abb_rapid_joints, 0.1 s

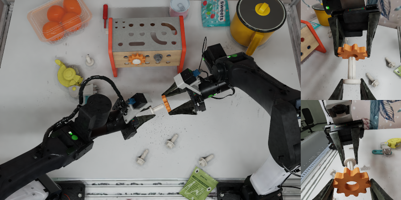R joints 18 106 69 -59 -75 -86, 249 -52 164, -33 91 -24, 94 30 -17, 56. L joints -43 72 29 16 22 9, 225 8 156, 35 -84 -43, -92 -40 3, 25. Camera 12 10 876, 33 -1 -94, 0 -100 1
T_ROB_R: MoveAbsJ [18.3,106.2,69.2,-58.7,-75.3,-86.2], vmax, fine, tool0;
T_ROB_R: g_MoveTo 55.6;
T_ROB_L: MoveAbsJ [-42.7,71.8,29.4,16.0,21.9,9.2], vmax, fine, tool0;
T_ROB_L: g_MoveTo 25.2;

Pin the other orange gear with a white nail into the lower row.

T_ROB_R: MoveAbsJ [18.2,105.8,68.8,-57.9,-75.2,-85.2], vmax, fine, tool0;
T_ROB_R: g_MoveTo 15.0;
T_ROB_L: MoveAbsJ [-44.0,73.9,31.2,16.6,20.8,8.5], vmax, fine, tool0;
T_ROB_L: g_MoveTo 0.5;
